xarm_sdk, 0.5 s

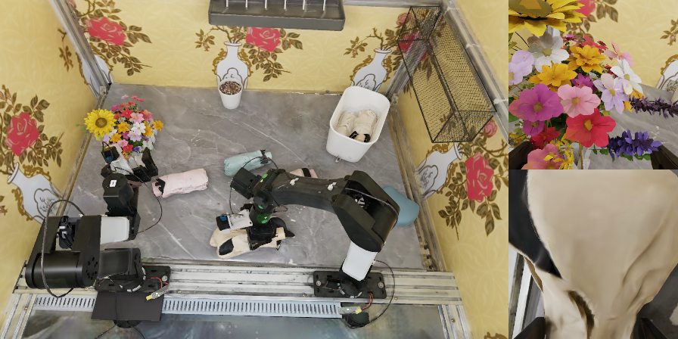R 121 -18 43, -27 24 -94, 95 25 -20, 70. L 322 341 144, 98 17 -11, 19 -96 20, 91. Camera -191 -14 927, 52 -1 -85, 2 -100 3
right.set_servo_cartesian([121.3, -18.4, 43.3, -167.7, -16.9, 101.5])
right.set_gripper_position(656)
left.set_servo_cartesian([322.4, 340.8, 144.4, 118.1, -76.7, 72.6])
left.set_gripper_position(850)

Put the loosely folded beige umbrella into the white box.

right.set_servo_cartesian([118.6, -16.7, 41.0, -166.9, -16.7, 101.0])
right.set_gripper_position(765)
left.set_servo_cartesian([322.4, 340.9, 144.5, 118.0, -76.7, 72.7])
